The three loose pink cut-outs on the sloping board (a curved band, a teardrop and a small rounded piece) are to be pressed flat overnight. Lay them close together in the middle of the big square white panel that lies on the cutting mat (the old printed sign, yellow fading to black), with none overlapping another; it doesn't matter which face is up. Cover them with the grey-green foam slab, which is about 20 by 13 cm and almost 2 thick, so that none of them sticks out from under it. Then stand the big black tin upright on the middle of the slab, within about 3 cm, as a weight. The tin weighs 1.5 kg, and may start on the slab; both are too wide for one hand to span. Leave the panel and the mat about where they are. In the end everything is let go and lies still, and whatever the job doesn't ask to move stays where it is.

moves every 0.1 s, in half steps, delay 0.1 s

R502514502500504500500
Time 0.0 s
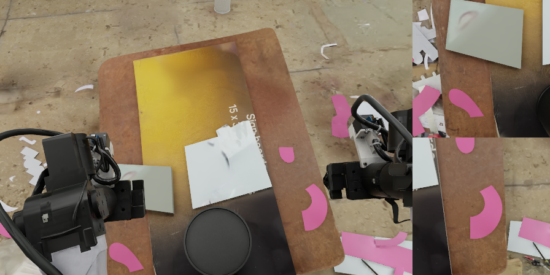C556 R569644323498589546600498508092 L451643312496588546600500510092

R504526504500508500500
R507556507502520500495
R509574507504528500495
R512600505504540500491
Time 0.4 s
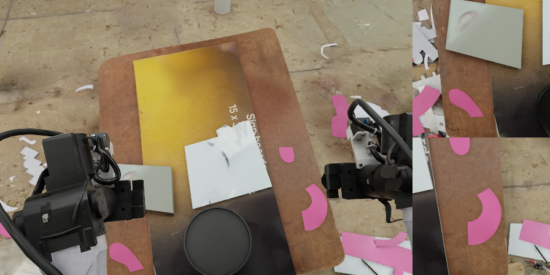C556 R570652325501588547600498502087 L451643312496588546600500510092

R513620507504548500493
R517638508504554502490
R522646506506560503493
R522632504506556503492
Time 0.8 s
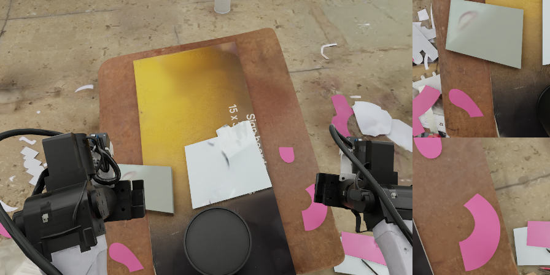C556 R572675329512586550598499479075 L451643312496588546600500510092

R520616502508552503495
R516582501506542501500
R512564497502532500500
R508534497502520500500
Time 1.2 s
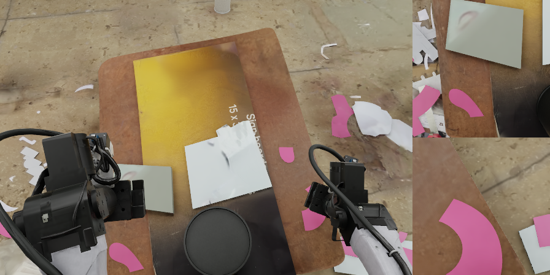C556 R574691330522584550591501459070 L451643312496588546600500510092

R504516496500512500500
R500508496500506500500
R500508498
R498508498
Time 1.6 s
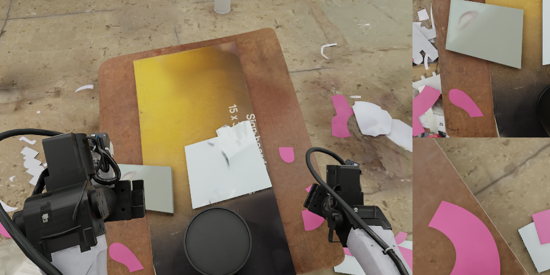C556 R575692330524584550589501455070 L451643312496588546600500510092

R498508498
R498506498
hold
hold
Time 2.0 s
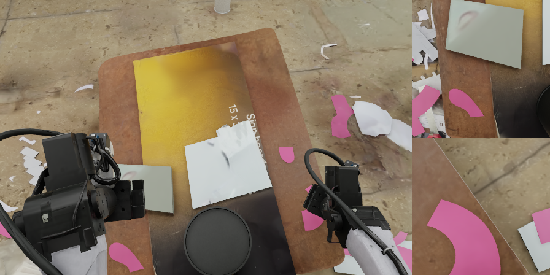C556 R575693330524584549589501454070 L451643312496588546600500510092

hold
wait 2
R499526506
R499546512
R497554506
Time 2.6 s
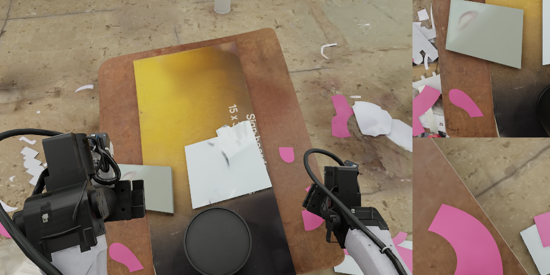C556 R575695331524583551589502454070 L451643312496588546600500510092

R498548502
R500534502
R500530502
R500526500
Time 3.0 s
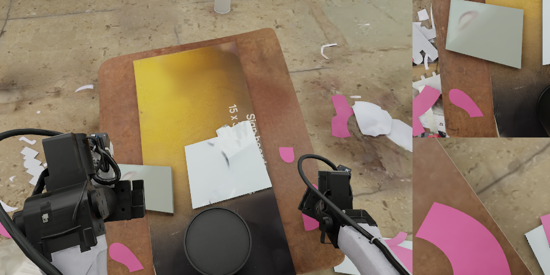C556 R575703332524583550589501454070 L451643312496588546600500510092

R500522500
R500518500
R500518500
R500518500
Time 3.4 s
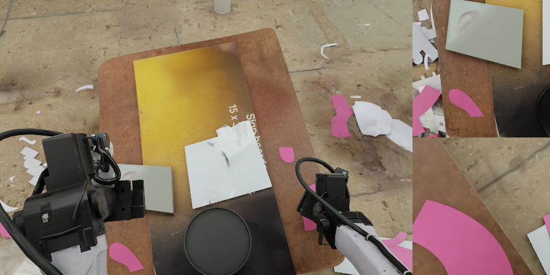C556 R575706333524583550589501454070 L451643312496588546600500510092

R500518500
R500510500
R499512494
R497512494
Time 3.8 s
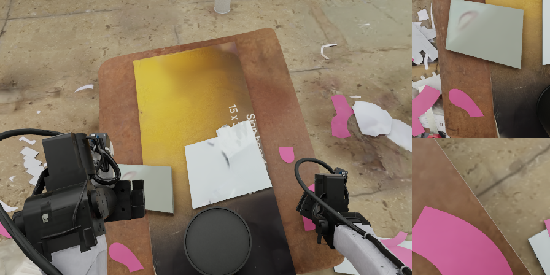C556 R575707334525582551589501454070 L451643312496588546600500510092

R497512492
R499512492
R499512492
R497512492
R497512494
R499518492492498501495
R497524490490498501495
R497524488490498501490
R497524488490498501490
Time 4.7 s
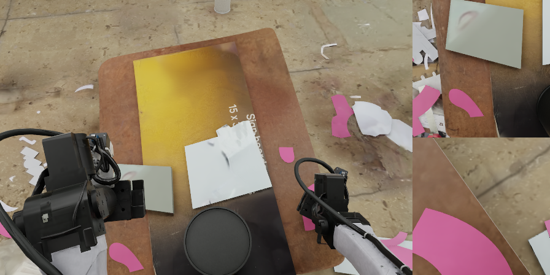C556 R575707334525582551589501454061 L451643312496588546600500510092

R497524486490498501492
R497524486490498501500
R497524484490498503500
R497524484488498503500
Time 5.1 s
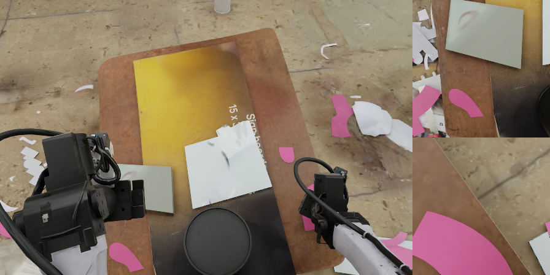C556 R575707335526582552589501454054 L451643312496588546600500510092

R497524484488498503500
R499524484490498503500
R499524486490498503495
R499524484488498501495
R499524484488500501490
R499524484488500501490
R497524484488498503494
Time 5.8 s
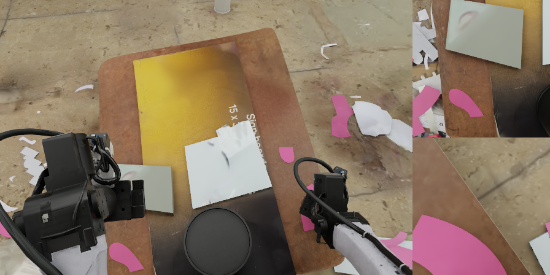C556 R575707335526582552589501454045 L451643312496588546600500510092

R497524484488498503500
R497524484488498503500
R497524484488498503500
R499510488494498501506 L498516496498494496500
R499494492500498502500 L497532494497490492500
R498476496506498503500 L493566483493478485495
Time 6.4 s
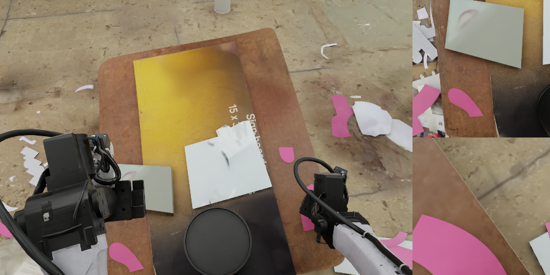C556 R575707335526582552589501454045 L451645312496589545599499511092

R498458500514498501500 L488584475492468479495
R498440504520498502505 L487610465488454473490
R499426510526498502505 L487626463487446467491
R474420518516488499500 L488636459483442466490
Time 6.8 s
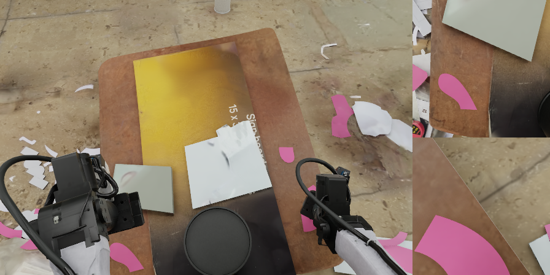C556 R575701334525578557589505454038 L448666308498593536594489532080

R452422522503478494505 L487638461483440466492
R500500500500500500500 L500500500500500500500
R500500500500500500505 L500500500500500500500
R506516482492502499505 L493484513510504505500
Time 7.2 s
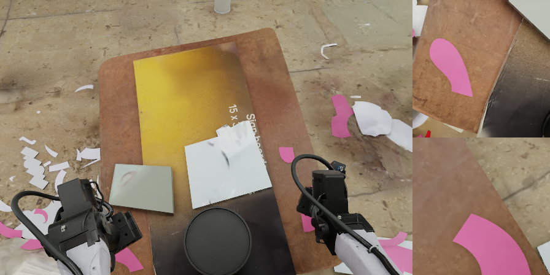C556 R570698334522578558591504459033 L447680303502596528586484548072

R499498494496500500505 L496506500
R500488504502500500505
R500488504
R502488504
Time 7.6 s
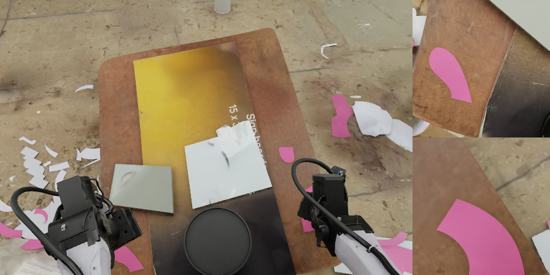C556 R571701332523581554591502458025 L447680305502596529587484547072

R501486506
R499486506 L498496500
R501486508 L498496500
R501486510 L498496500
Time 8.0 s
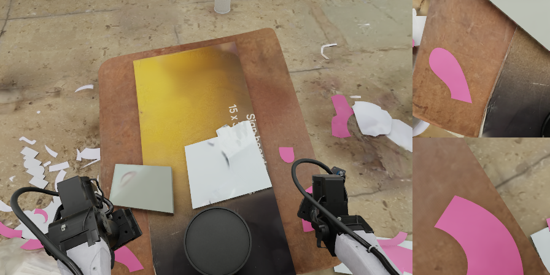C556 R571701331523581553591502458025 L447680305501596530587484547072

R501486510
R499486508
R499490506
R500494502
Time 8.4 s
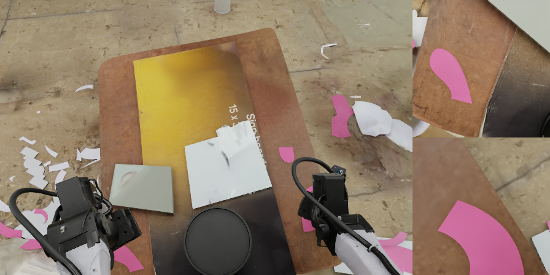C556 R571700332523581554591502458025 L446679304501595530587484547072

R500496500
R500496500
hold
hold
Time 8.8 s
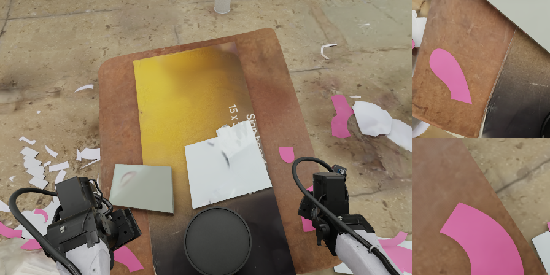C556 R571699333523580555591503458025 L447679305501595530587484547072

hold
R500476496498502500517
R499450490496502500517
R503428494500504500521
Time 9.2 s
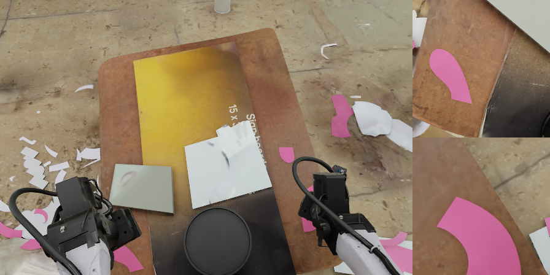C556 R571697330523583551591501458041 L447679305501595530587484547072

R506422499502506500514
R516456501502506500513
R524486504500506500507
R522518502496506500510
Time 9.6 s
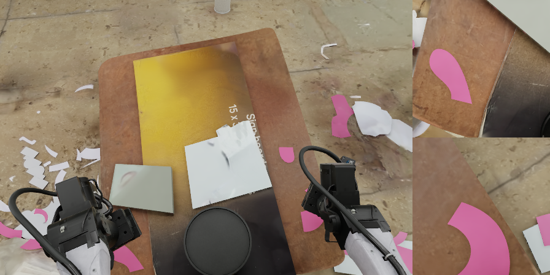C556 R572687330524582552590502457061 L447679305501595530587484547072

R518532504496504502507
R510532505
R506532497492500501500
R503532490490500501500
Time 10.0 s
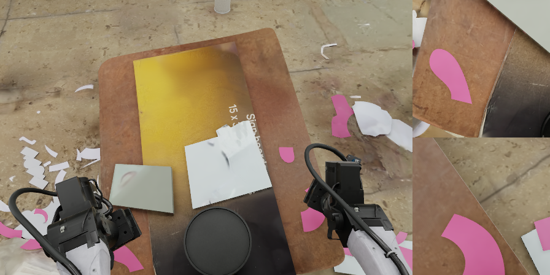C556 R574687332524581553589503455067 L447679305501595530587484547072

R503530490492500501500
R503530490492500501500
R503530490492500501500
R503526490492500499500
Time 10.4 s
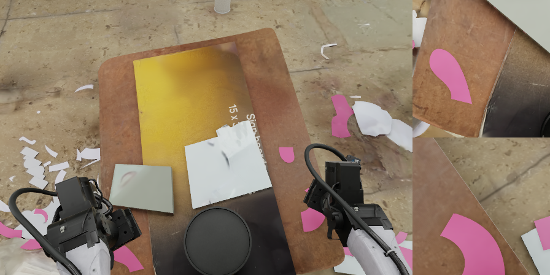C556 R574688332524582552589503455067 L447679305501595530587484547072

R501518494
R500508496
R500504498
hold
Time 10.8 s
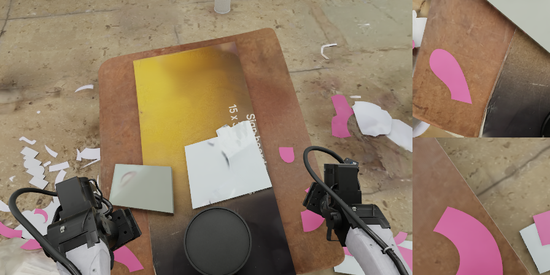C556 R574691331524583550589501455067 L447679305501595530587484547072

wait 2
R500528500500502500500
R502552500498504500500
R501566494494506501500
R501544492494506501500
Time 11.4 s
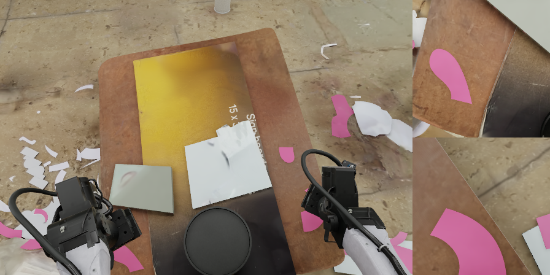C556 R574696331524583550589502455067 L447679305501595530587484547072

R502532496
R502526504
R502530502
R502528498
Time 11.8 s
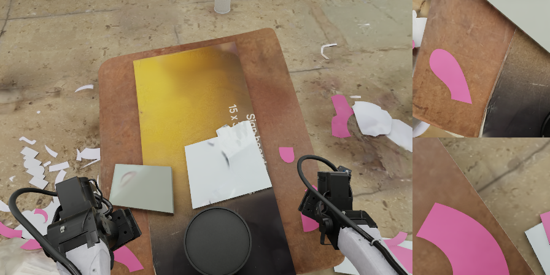C556 R574703331524584549589502454067 L447679305501595530587484547072

R502522498
R502518500
R500518500
R500518500
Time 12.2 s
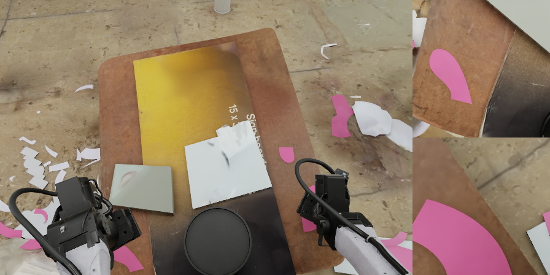C556 R574707332524584549589501454067 L447679305501595530587484547072

R502518500
R502512498
R500510496
R501510492
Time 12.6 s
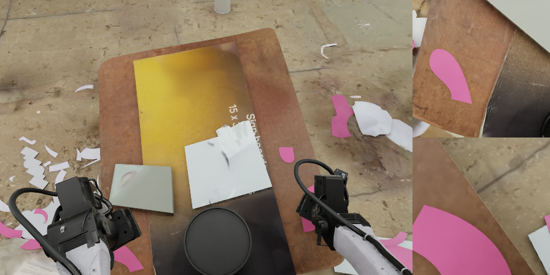C556 R575707333525583550588502453067 L447679305501595530587484547072

R501510492
R499510492
R499512494
R499510494
R501510492
R499510492
